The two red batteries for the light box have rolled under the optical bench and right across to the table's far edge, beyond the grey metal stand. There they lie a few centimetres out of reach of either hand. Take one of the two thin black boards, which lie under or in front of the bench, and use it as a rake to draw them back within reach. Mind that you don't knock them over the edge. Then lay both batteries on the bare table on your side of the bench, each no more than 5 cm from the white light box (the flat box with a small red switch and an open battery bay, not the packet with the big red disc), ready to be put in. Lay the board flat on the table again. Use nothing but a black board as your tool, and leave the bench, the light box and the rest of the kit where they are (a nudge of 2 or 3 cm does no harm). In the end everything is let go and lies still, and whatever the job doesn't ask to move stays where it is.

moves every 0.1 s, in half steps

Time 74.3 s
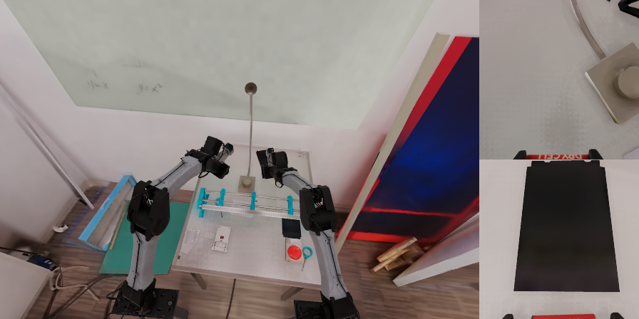C549 R544719420485573567598500522065 L488690396533584544578502437043

R500504500498498500490 L523388445527536503500
R502502498498500500490 L523402445527536503500
R502502498498500500490 L525410442527538503500
R504502498498500500490 L525414442526538501500
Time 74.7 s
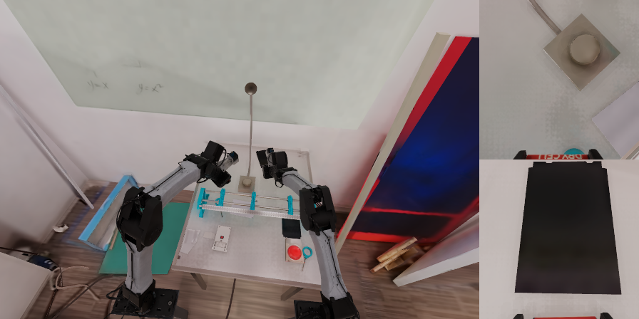C549 R544719420485573567597500523051 L491688381536586536565504424043

R502502498498500500490 L525414444526538501500
R502502498498500500490 L525414446528536498500
R500502498498500500490 L527416446528536498500
R500502498498500500490 L527418444526538499500
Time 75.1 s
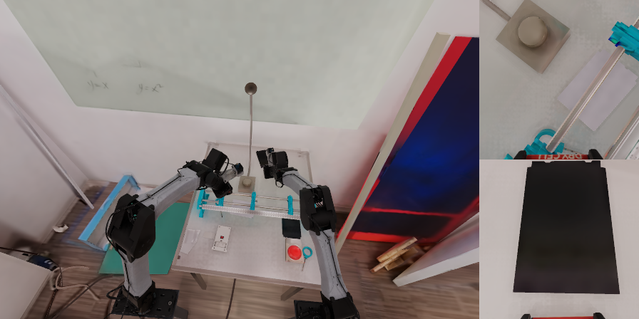C549 R544719420485573567597500523043 L494688367539588528549505413043

R500502498500500500495 L529420444526538499500
R500502498500500500495 L527424444524538499500
R500502500500500500495 L527428440524536499500
R500502500500500500505 L527430442522536497500
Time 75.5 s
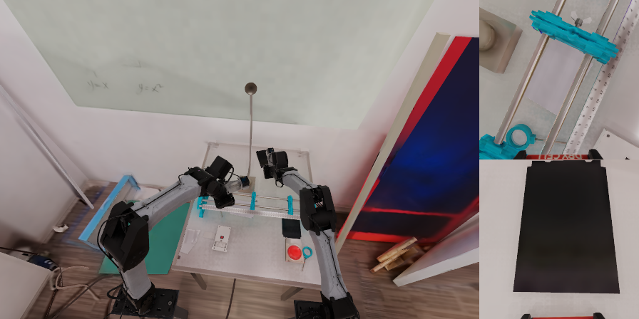C549 R544719420485573567597500523043 L498687353539590519531507405043

L525436440522536497500
L525440442522538497500
L525458446522538497500
L526470450520538495500
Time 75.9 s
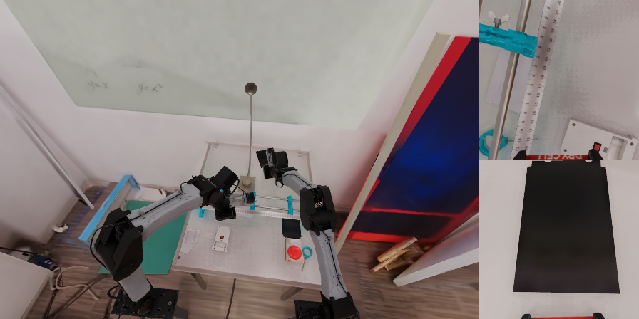C549 R544719420485573567597500523043 L500687341538592512515507401043

L523490463519534494500
L525500475521532493500
L529508490523528489500
L534508502525528487500
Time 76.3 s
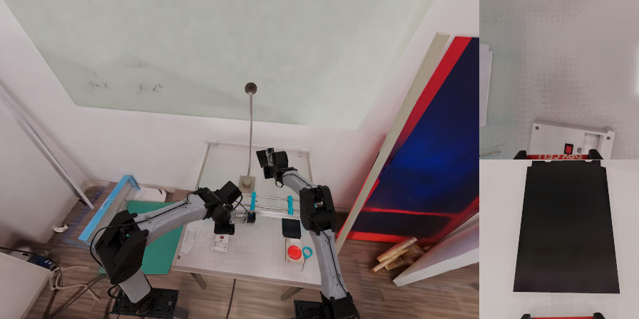C549 R544719420485573567597500523043 L499699329532595502496503400043

L538514515522524485500
L539516523519518488500
L538508529517514488500
L536506532513510490500
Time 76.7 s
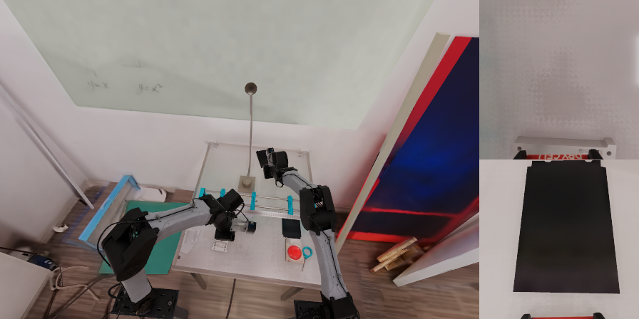C549 R544719420485573567597500523043 L499707326529596498488502401043

L535500534513506490500
L535498534513504490500
L535494536513504488500
L535486536515504488500
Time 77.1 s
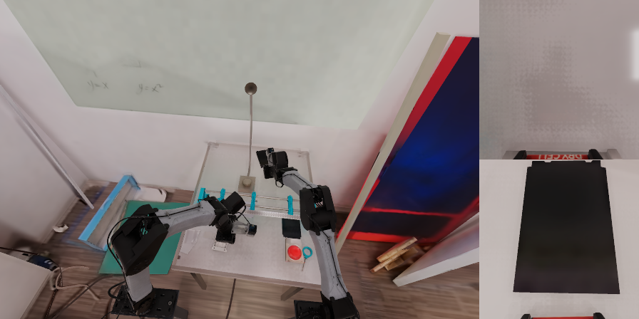C549 R544719420485573567597500523043 L499713325526596495487498401043

L533480536515504488500
L533478538515504488500
L535478538515504488500
L535480538515502488500
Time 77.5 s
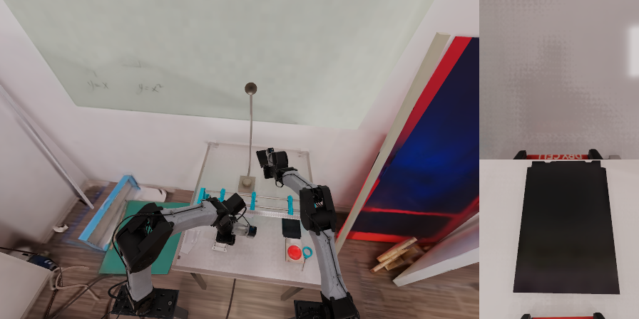C549 R544719420484573567597500523043 L499716325524597493486496401043

L537478540514502486500
L538470542516502484500
L540466543516502484500
L540462543518502484500
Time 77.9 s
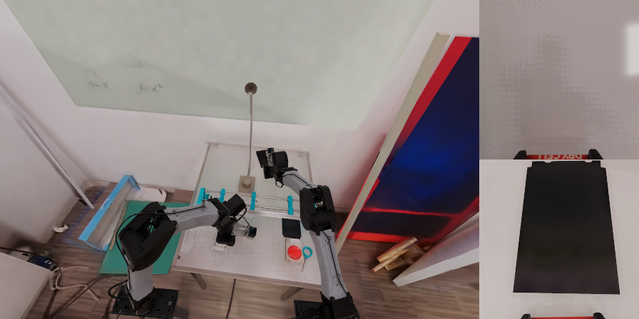C549 R544719420484573567597500523043 L498717325523597492486495401043

L540462543518502484500
L540460543518502484500
L540460543518502484500
L533464538516502484500
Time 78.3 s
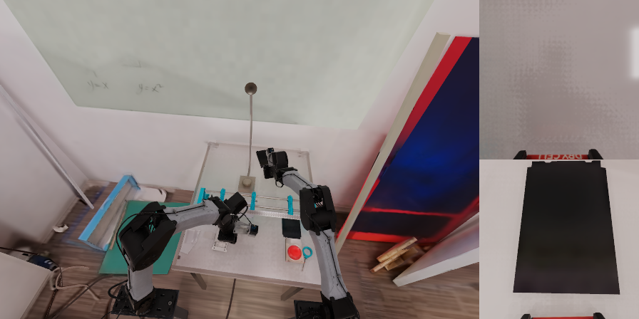C549 R544719420484573567597500523043 L501715327526596495486499401043

L521474526513502488500
L510484513507502495500
L505486507
L503486506
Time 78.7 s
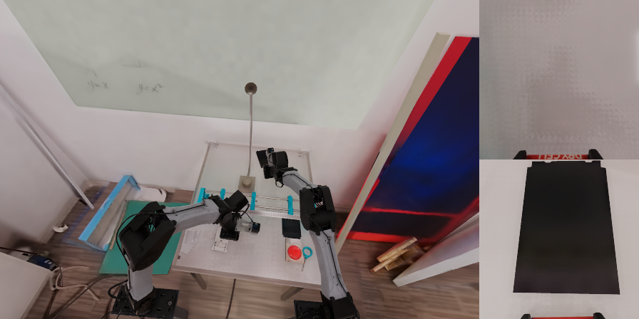C549 R544719420484573567597500523043 L504714329529596497484502401043

L501490504
L498492502
L498492502
L498496500
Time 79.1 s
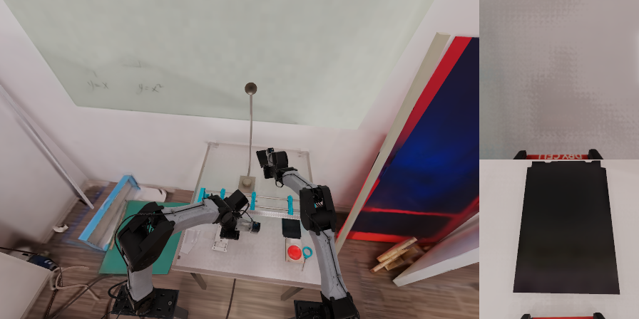C549 R544719420484573567597500523043 L504713330530595499484503401043

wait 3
L498508498
L498514498496498502500
L498528498493498505500
L498542498491500509500
L498548496489500509500
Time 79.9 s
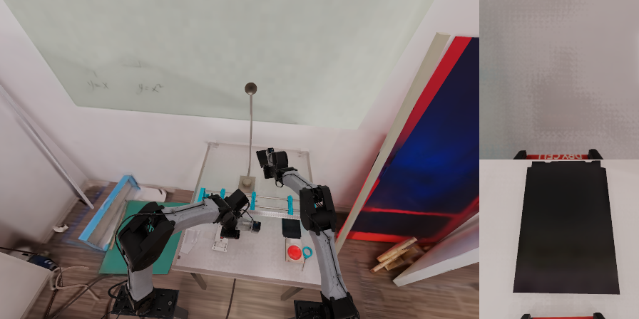C549 R544719420484573567597500523043 L504713331529596499485504401043

L495554493489500511500
R500490498 L491544491489500509500
R500478498 L493532493493500507500
R500450498 L495526495493500505516
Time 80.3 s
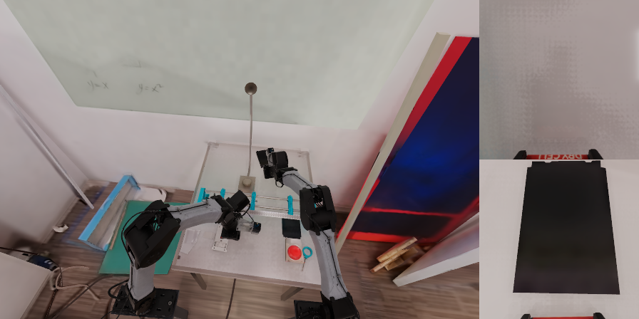C549 R544719420484573567597500523043 L504716330527596497484501401046

R499422496 L495526495493500505516
R494396487498496498500 L495526493493500505511
R489370479502492498500 L493528493493500507500
R480348472506488497500 L493514491496500502500
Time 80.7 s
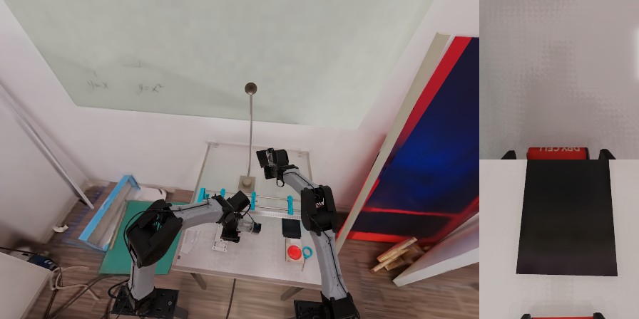C549 R545717417485578561597500524043 L504718330526596496484500401058

R480354484512490500500 L495504495
R477356479512488500500 L498486496502500498500
R472368467510484499500 L498460496507500491500
R466372454506480497500 L500432498512500486500
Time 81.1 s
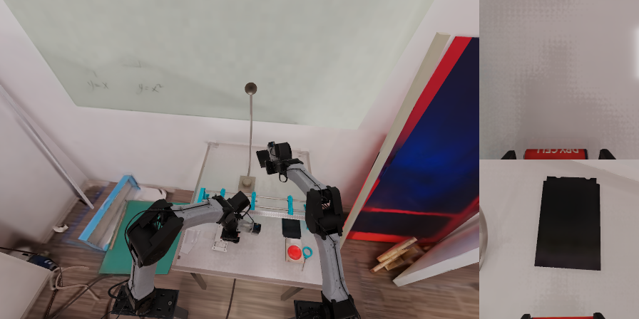C549 R545704415484577562596499527043 L504718330526597495484500401058

R460368443506478497500 L496408497516500482500
R456366437506476497500 L492398497518500480500
R455376429506474497500 L473410493512500484536
R456388425503472496500 L454426490507500491536
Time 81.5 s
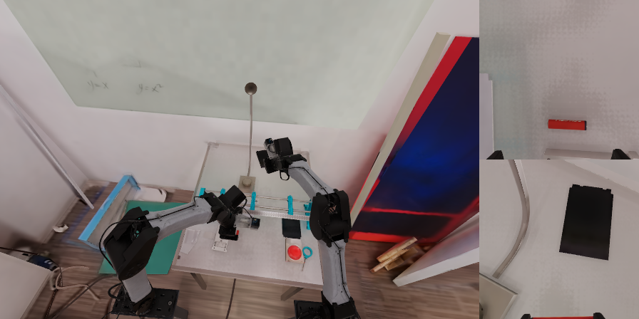C549 R540691406479578559592497538043 L504702331536593505485512402084

R455404415501470494500 L436438490501500496519
R454412411501468494500 L428444487
R452424405501466494500 L425446483
R449430404503466496500 L425446479
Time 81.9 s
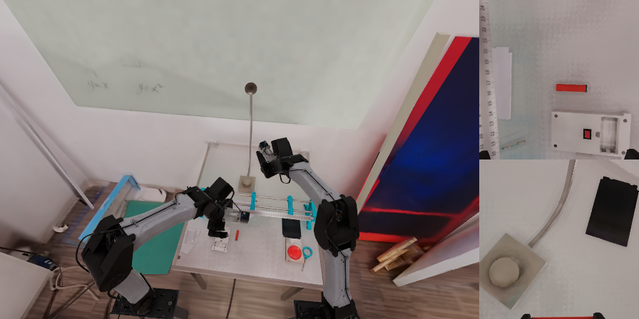C549 R534685394474581552586495551043 L494692333537592508487514402094

R451440403503466496500 L424448475496502501500
R452446405505466495500 L427446477496500501500
R452448407505466495500 L427446479496494499500
R452450409506466497500 L427446483496490497500
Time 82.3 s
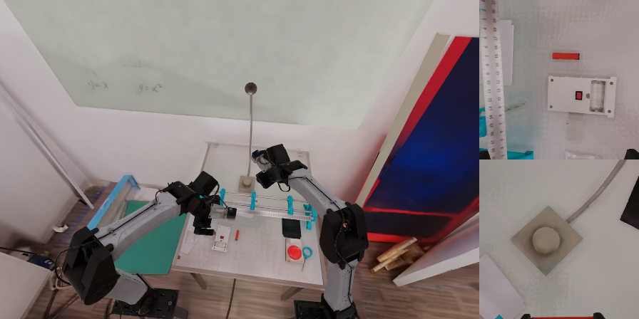C549 R528684380469584545576493564043 L482685332536593508490512401094

R452448409506464497500 L426446487496484497500
R454450407506464497500 L426444491495478495500
R454452405504466498500 L429446493497472494500
R455456403504466498500 L429448495497466492500
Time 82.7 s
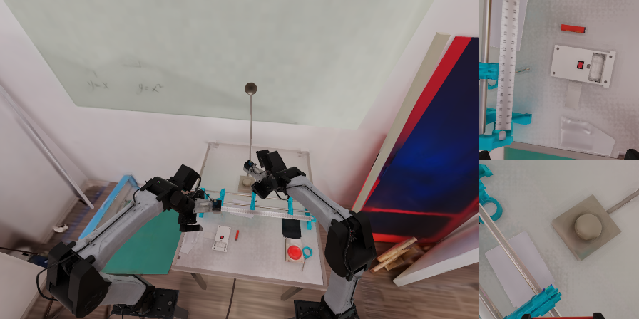C549 R522684367465586538564492576043 L470678333535593511503511401094

R455458403504466498500 L427452495495460493500
R458460405502466498500 L427454499495454493500
R458462405502468498500 L427456499495452493500
R460466404502468498500 L429456499495450493500
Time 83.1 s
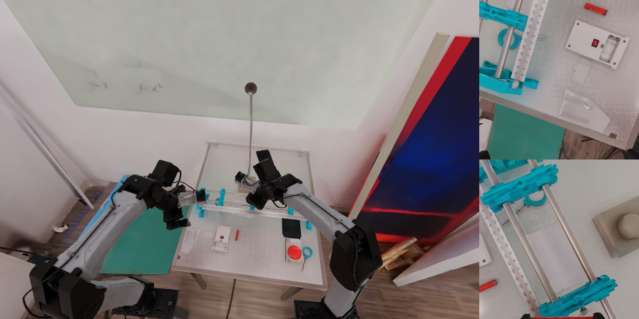C549 R516683353463588531551492586043 L457672334533593518526509404094

R461474402502470498500 L428456501495448493500
R464480404502470498500 L428456501495448493500
R464486406502472498500 L428458501495448493500
R464492410502474500500 L427458499495448493500
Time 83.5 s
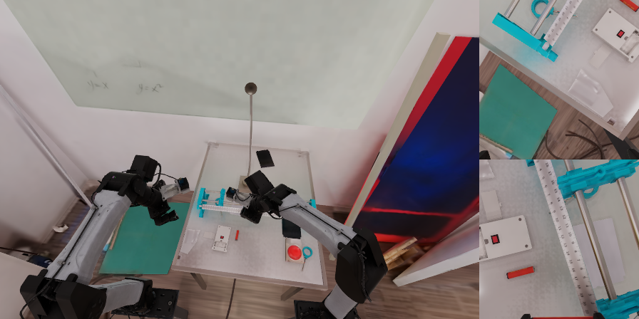C549 R510686339463590522537493592043 L444667337529593524551506414094

R467498414502478500500 L429458499497448492500
R468500419504480501500 L431458499497448492500
R467504428506482503500 L447466497497458494500
R465506434509486505500 L461474495497468494500
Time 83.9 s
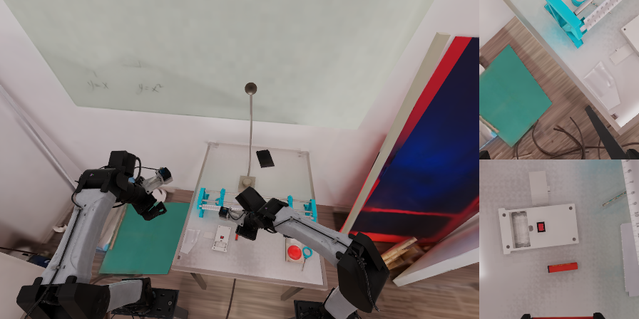C549 R506694325464592514525495597043 L433661338525592529570504429094

R464508440509488505500 L481486494498480496500
R462508442509490507500 L491492493498488496500
R466516452507492505500 L499496496500492498500
R471520463504494503500 L500496498500494498500
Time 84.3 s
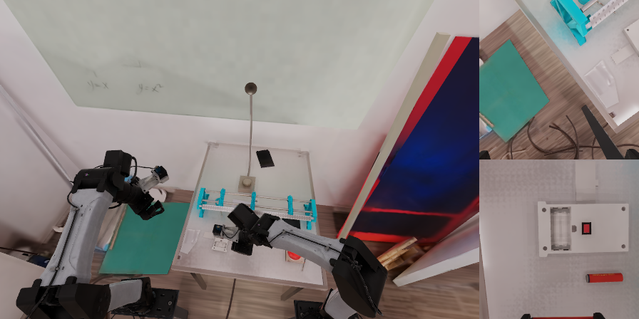C549 R503701316465593511518495598043 L432661337524593529573502432094

R477510479504498503500 L498496500502494498500
R483516492502502500500 L498496500
R489522495499502496500 L500496500
R494524497497502494500 L500496500
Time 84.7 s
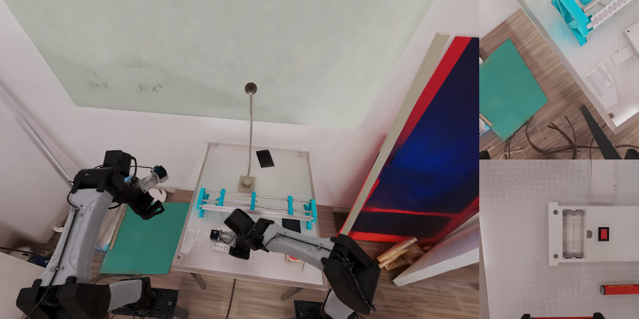C549 R501706313467594509516496599043 L432661337524593529575501434094

R494518497497502494500 L500496500
R494510497 L500496500
R490498497502502500500 L500496500
R490496499502500500500 L500496500
